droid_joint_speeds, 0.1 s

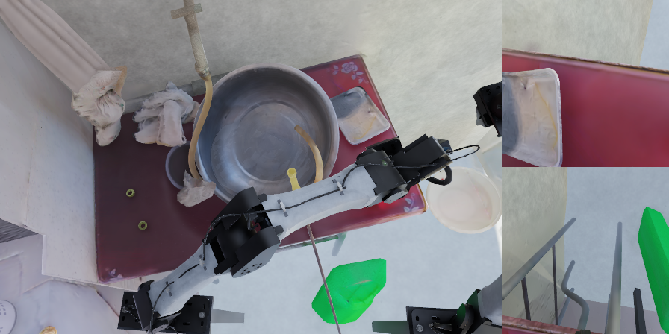R joints -11 113 95 -61 -5 62, 414 -372 112, 19 5 -98, -94 -29 -19, 0. L joints -62 144 127 -42 -30 17, 353 -180 83, 65 -16 -74, -73 -38 -57, 46. Camera -5 -1 855, 39 15 -91, 6 -99 -14

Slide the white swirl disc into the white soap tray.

[-0.01, -0.01, -0.02, 0.02, 0.00, -0.01, 1.00, 0.01, -0.02, -0.05, 0.02, 0.01, 0.01, 0.51]
